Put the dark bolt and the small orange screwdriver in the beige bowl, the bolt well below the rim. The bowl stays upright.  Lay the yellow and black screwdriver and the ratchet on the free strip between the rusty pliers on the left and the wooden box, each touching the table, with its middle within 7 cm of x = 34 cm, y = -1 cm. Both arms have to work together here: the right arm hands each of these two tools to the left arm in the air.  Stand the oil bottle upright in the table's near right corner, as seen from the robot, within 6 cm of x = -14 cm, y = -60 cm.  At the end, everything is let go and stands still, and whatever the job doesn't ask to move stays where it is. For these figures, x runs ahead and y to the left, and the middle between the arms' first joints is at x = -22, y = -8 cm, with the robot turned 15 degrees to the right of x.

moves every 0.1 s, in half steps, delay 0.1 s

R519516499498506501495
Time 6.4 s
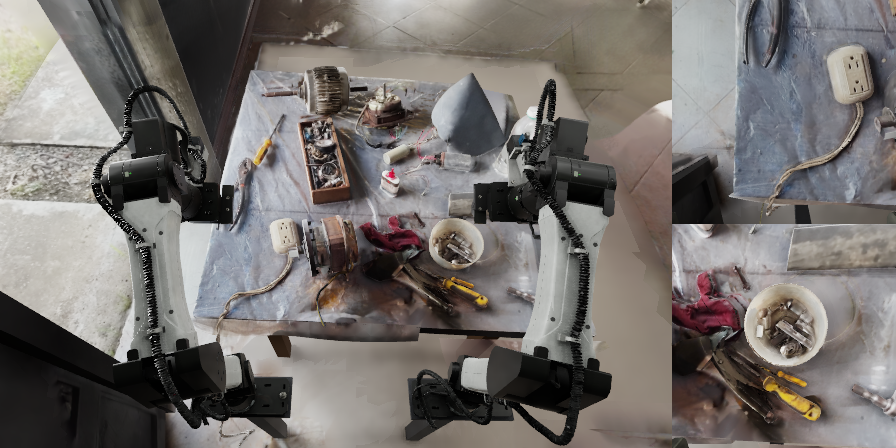C556 R576651358499587549600502499094 L438654358499589545600501500094

R538532498494510500495
R557550497491516502487
R566552499493516502490
R563548503496514501495
R562548507496512501490
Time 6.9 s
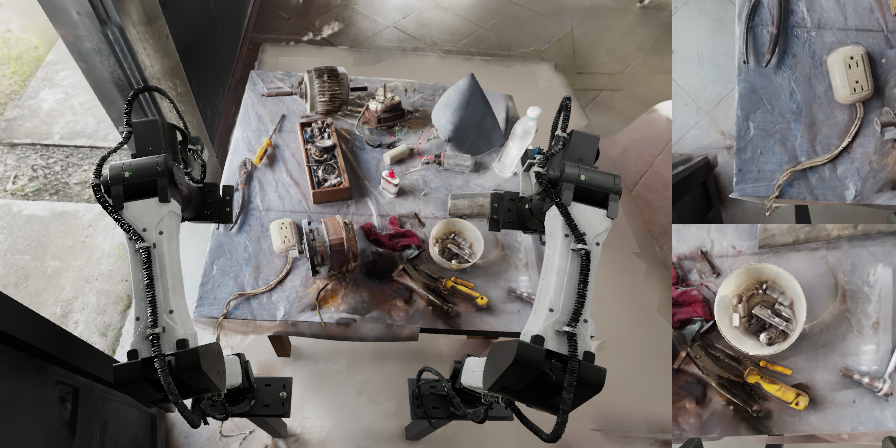C556 R587661356503591542599503486081 L438654358499589545600501500094

R562550509498510501490
R562550509496512501495
R562552507495512503490
R564552509496512501490
R565552505496512501494
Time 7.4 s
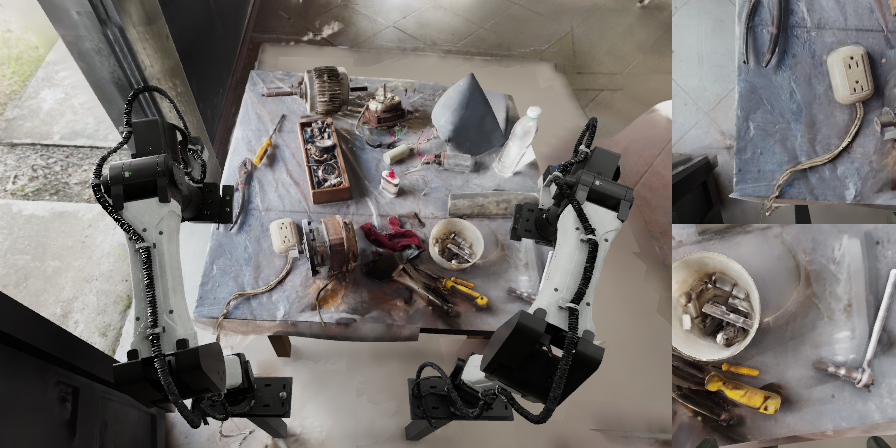C556 R599672355506593535597503475062 L438654358499589545600501500094

R565554503496514501490
R569554504494514500490
R567554504494514500495
R568554502494514500491
R563550498492514498491
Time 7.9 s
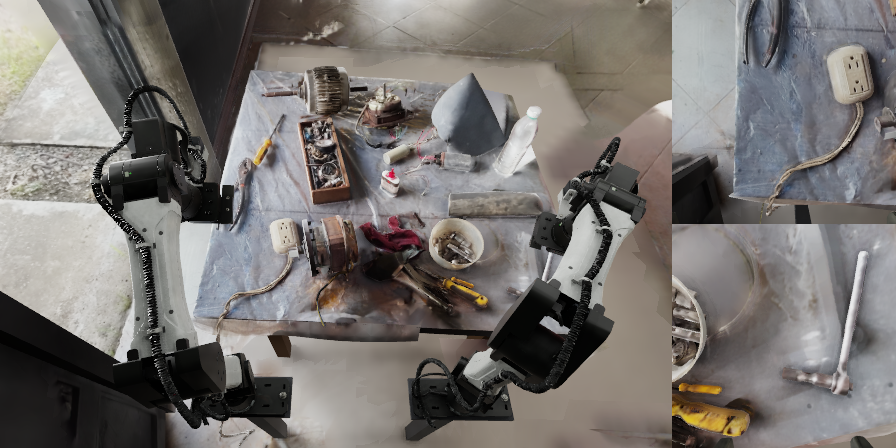C556 R611683355507595530593504464049 L438654358499589545600501500094

R557544497492512498494
R548538499494510498500
R536528497494508498500
R530524496494506498494
R526522495494506498494
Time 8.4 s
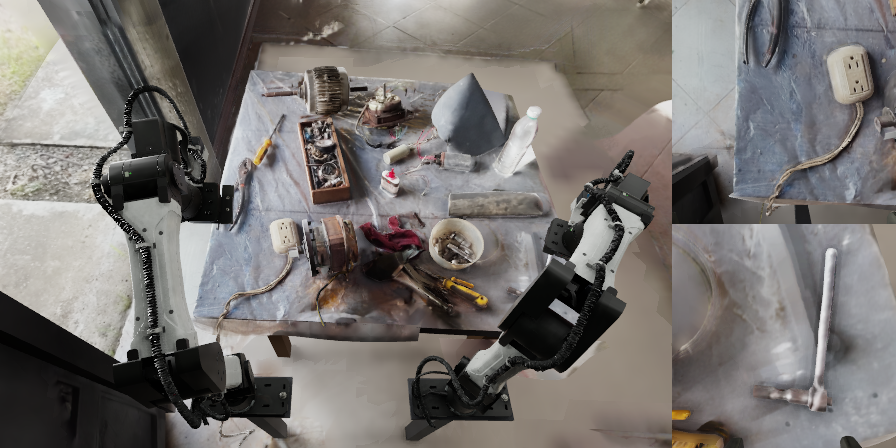C556 R619689356508596527591504458043 L438654358499589545600501500094

R527520493494506498500
R527520493494506498500
R525518492494506498500
R522518494494506498500
R522516494494506498500
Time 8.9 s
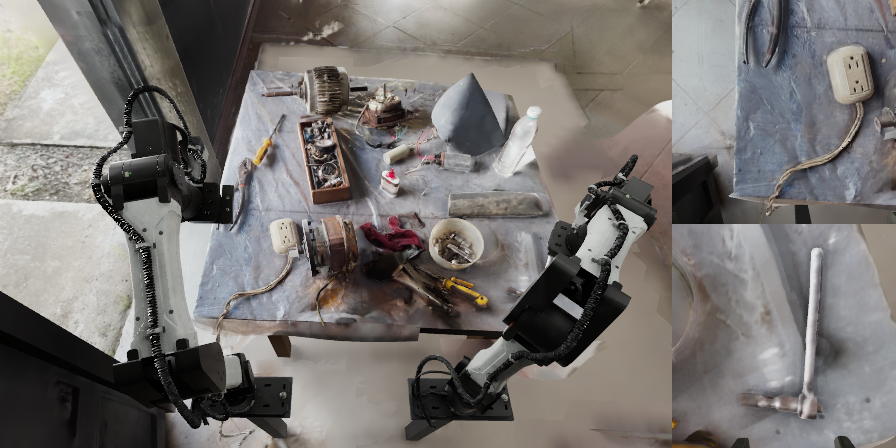C556 R622692355509596525590503456039 L438654358499589545600501500094

R521514493496506499500
R516510494496504499500
R514506494
R510506494
R510506494
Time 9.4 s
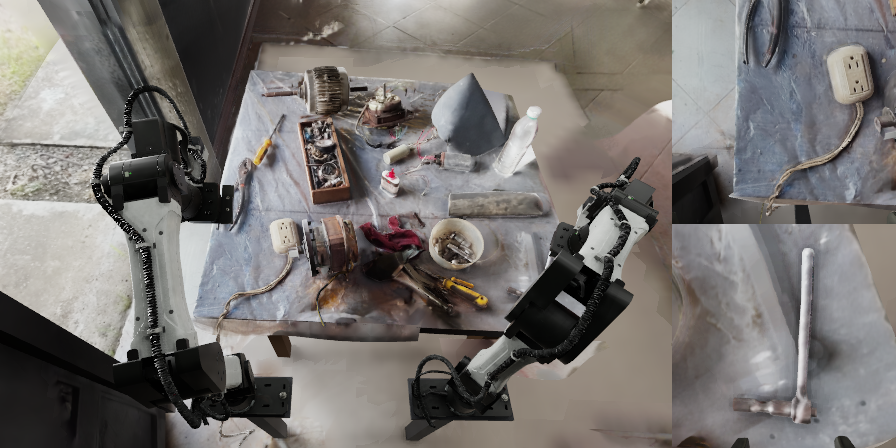C556 R624693355509597524589503455039 L438654358499589545600501500094

R510506494
R510506494
R507504496
R505500497
R504498501
R502498501
hold
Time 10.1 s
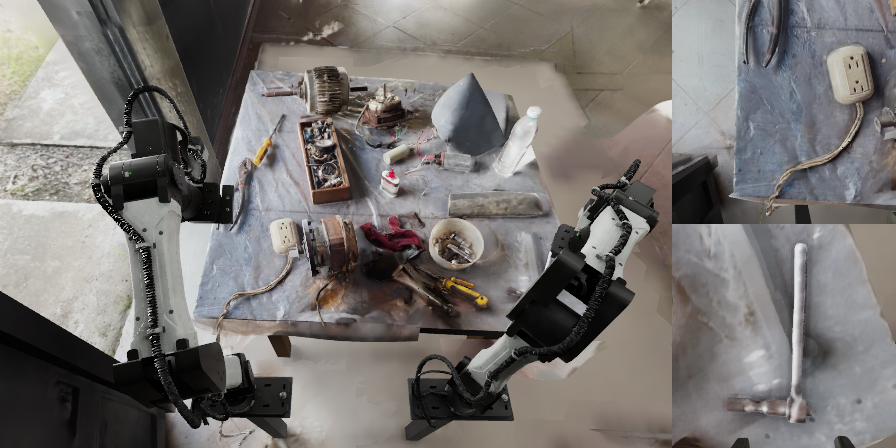C556 R625694354510597522589502453039 L438654358499589545600501500094

R502496501
R502496501
R501496502
R499496502
R499496502
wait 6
R501522502
R505546504
R511574507500502500500
R511600505
